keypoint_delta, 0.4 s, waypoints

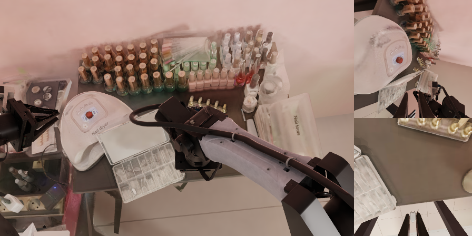R 50 763 261, 6 99 12, 100 -6 0, 7. L -277 657 334, 64 53 55, 39 -85 36, 12. Camera 823, 0 89 45, 100 0 0

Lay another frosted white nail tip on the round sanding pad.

R580494516524497513514494511 L500500500502496502498504498
